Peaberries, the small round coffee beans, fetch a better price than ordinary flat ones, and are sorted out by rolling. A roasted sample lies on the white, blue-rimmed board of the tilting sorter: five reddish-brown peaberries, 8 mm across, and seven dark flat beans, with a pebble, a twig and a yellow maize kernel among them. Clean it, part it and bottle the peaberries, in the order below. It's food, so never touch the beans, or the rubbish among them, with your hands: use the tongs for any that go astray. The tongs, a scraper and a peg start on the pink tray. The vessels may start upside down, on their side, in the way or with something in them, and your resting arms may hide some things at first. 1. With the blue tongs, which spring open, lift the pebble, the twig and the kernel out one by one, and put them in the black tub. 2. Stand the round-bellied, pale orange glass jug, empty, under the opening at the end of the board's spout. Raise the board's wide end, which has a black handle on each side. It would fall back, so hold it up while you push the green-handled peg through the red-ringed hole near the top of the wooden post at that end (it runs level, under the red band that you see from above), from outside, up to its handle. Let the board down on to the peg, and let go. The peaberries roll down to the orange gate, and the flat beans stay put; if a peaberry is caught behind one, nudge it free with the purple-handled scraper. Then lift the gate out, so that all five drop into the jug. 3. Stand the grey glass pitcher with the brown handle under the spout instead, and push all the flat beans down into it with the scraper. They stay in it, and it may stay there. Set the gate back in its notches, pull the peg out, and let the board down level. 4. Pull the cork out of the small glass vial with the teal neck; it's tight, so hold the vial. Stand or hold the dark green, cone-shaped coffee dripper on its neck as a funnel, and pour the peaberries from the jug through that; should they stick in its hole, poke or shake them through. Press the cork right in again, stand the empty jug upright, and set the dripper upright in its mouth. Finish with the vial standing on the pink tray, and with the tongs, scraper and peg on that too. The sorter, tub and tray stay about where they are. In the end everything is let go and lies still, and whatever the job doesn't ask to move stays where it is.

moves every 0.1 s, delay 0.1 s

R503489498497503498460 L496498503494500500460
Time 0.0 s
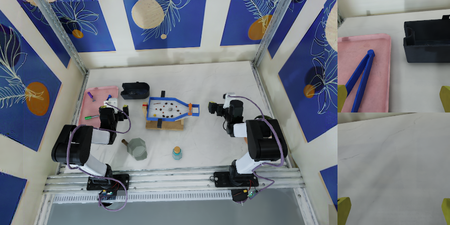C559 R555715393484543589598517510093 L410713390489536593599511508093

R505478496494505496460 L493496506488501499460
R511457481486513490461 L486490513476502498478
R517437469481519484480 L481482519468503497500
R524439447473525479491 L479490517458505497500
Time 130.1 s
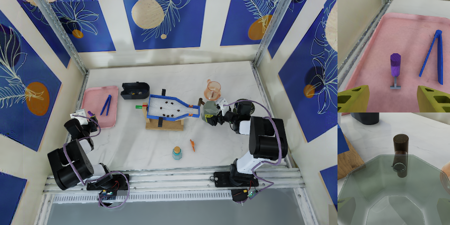C559 R540715380428536560564500577083 L374713371476545586596500527047

R500496502
R500497502
R500497502
R500497502
R500496502
R500497502
R499498501
hold
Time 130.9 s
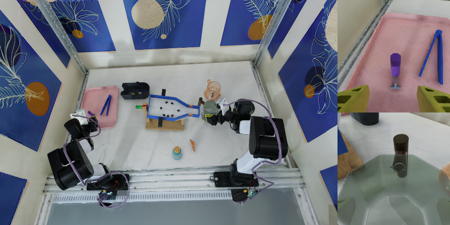C559 R540714381428536560564500577083 L374713371476545586596500527047

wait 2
R496501498 L499504509
R493504497 L498507518
R489506495 L496508526
R487507493 L492499534504498502500
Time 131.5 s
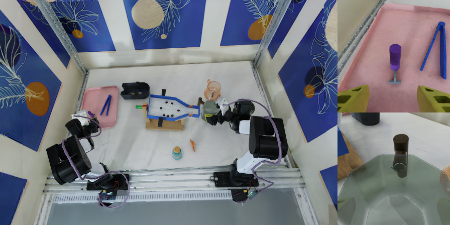C559 R538714381428536559563499578083 L375719371478550584596499527047

R486508490 L488488536507497504500
R486508489498504500490 L486485534508497505500
R485507490498505500490 L486486529507497504500
R485504491499506500490 L488489527506497503500
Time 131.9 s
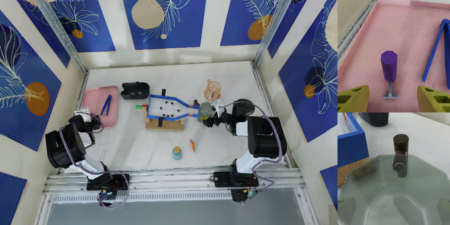C559 R532715378425535556560500580083 L374723378478550584597499526047

R486501492500506500490 L491489521506497503500
R486498492501507500490 L493487516506498503500
R487496493502507500490 L494486512505498502500
R487494494503507500490 L495486511505498502500
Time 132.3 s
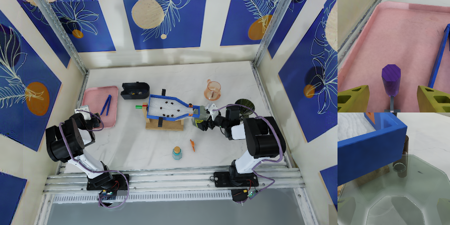C559 R525718374424537554559502581083 L372723381477549584596500526047

R489494495503508500490 L495487511504498502500
R491495495503508500490 L495487511504498502500
R497497498503508500490 L496489509504498502500
R503500501503508500490 L497493505503498501500
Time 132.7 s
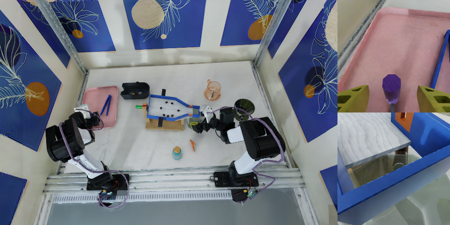C559 R519718371424536554558501581083 L372721383476547585596500527047

R507500503502508500490 L498498502
R507500503502507500490
R506501501501507500490
R506501501501506500490
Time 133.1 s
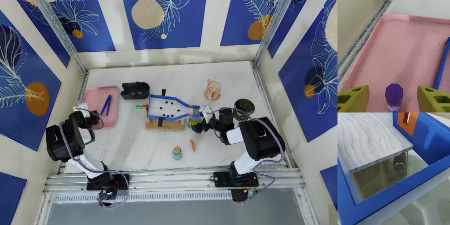C559 R518717371425535556560500580083 L371720384474545586596500529047

R506502500501506500490
R505502500501506500490
R504502500500505500490
R503500502501503500490
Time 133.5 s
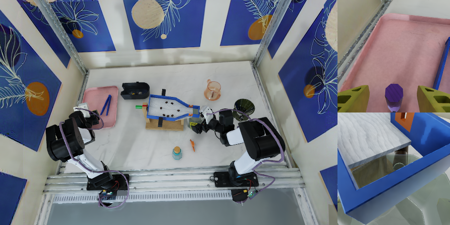C559 R519718371427535558562500578083 L371720384474545586596500529047

R502500502
hold
hold
hold
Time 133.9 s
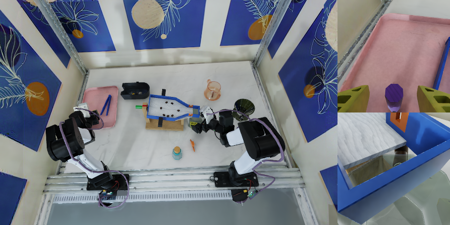C559 R520718372428535560564500577083 L371720384474545586596500529047

hold
R498501499 L501500500500501500460
R496501499 L500500500500501500460
R496502500 L500500500500500500479
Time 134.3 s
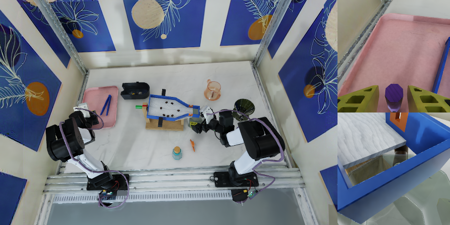C559 R519718372428535560564499577083 L371720384474545586596500529021

R497503500 L500500500500500500492
R499503500 L500500499500500500492
R500503499 L500500499500500500492
R500503499 L500490499
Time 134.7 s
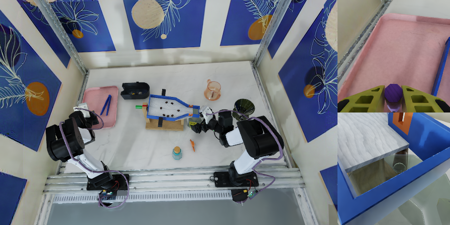C559 R519717372428534560564499577083 L371720384474545586596500529014

R500504499 L500480499
R500503499 L508460498499501500490
R500503499 L516442496499502501490
R500503499 L538440491498504501490
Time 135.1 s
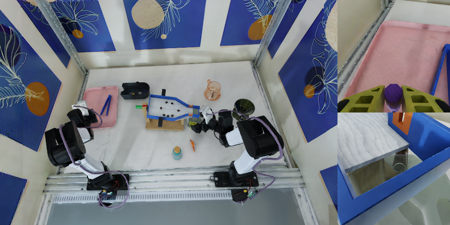C559 R519717372428533560564499577083 L372712385474542587596501528014

R500503499 L555452484495504500490
R500503499 L566472477490504498490
R500503499 L566481474488503498490
R500503499 L562483474489500500490
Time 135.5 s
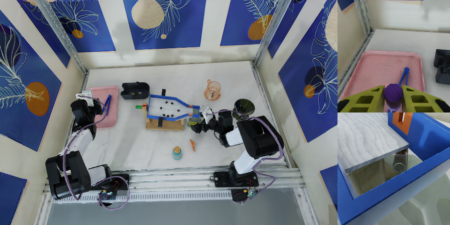C559 R519717372428533560564499577083 L392689385483536592599503517014

R500503499 L560480474490499501490
R500503499 L558480474491498502490
R500503499 L555478474492497503490
R500503499 L553479474493496504490
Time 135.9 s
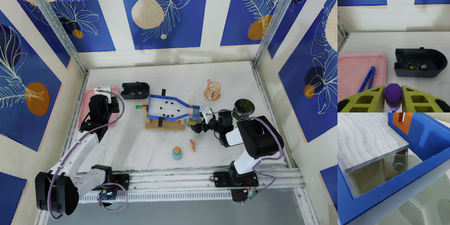C559 R519717372428534560564499577083 L419679381494539592600504505014

R500503499 L551479475494496505490
R500503499 L550483477494495507490
R500503499 L551486479494495508490
R500503499 L551488480494496509490
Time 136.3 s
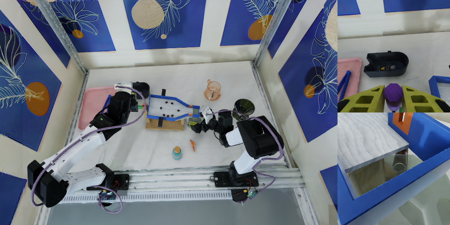C559 R519717372428534560564499577083 L446668376501540592600506496014

R500503499 L551488481496496509490
R500503499 L551494481497497509490
R500503499 L552501481497498509490
R500502499 L527524487498497509490
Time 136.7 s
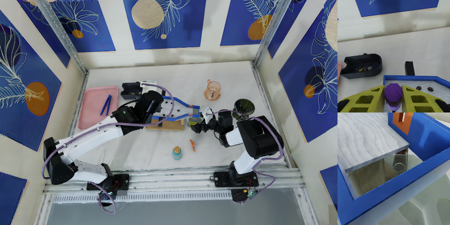C559 R519717372428534560564499577083 L472662371506542590599509490014

R500502499 L503541492498495508490
R500503499 L483546497499494508490
R500502499 L481541500500494505490
R500502499 L485523502502495503490
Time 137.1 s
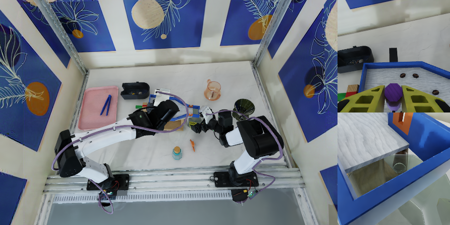C559 R519717372428534560564499577083 L479673367504546589598515488014

R500502499 L487510502502495501490
R500502499 L488502503502495501490
R500502499 L487502502502496502490
R500502499 L486504501501496503490
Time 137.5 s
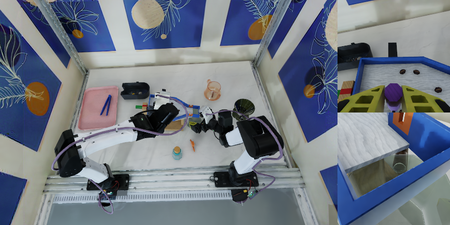C559 R519717372428534560564499577083 L480676367504545589598513488014

R500502499 L485504501501496504490
R500502499 L487504500501496504490
R500502499 L490501499500497502490
R501502499 L494499499
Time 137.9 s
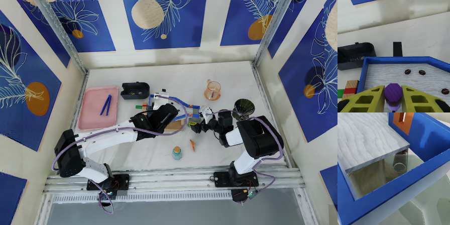C559 R519717372428534560564499577083 L477677368501544590598515491014

R501502499 L495500498
R501502499 L496500498
R501502499 L497500498
R501502499 L498501498
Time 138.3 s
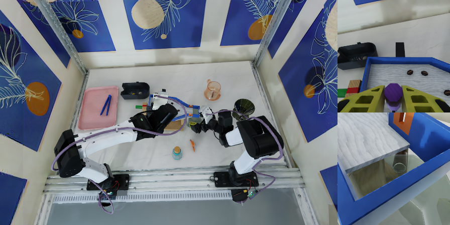C559 R518717372428534560564499577083 L476677368500544590599515493014

R501502499
hold
R500502499
hold
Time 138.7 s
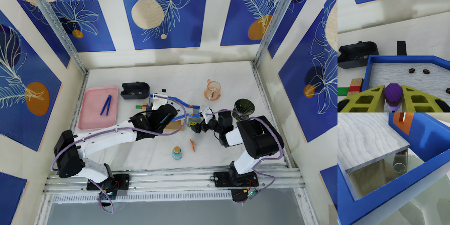C559 R518718372428534560564499577083 L476677367499544590598516493014

R501502499
R501502499499500500514 L500504500
R501502499499500500511 L498508500
R500500500499500500509 L498512500
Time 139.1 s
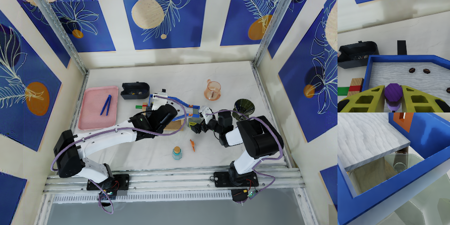C559 R519719371428536559564501577088 L475678367499545589598517493014

R500491504504500501500 L500512502
R503485502506500501500 L503508503502501497490
R506482500507500501500 L504506503502501497490
R509481495506500501500 L505505503502501497490
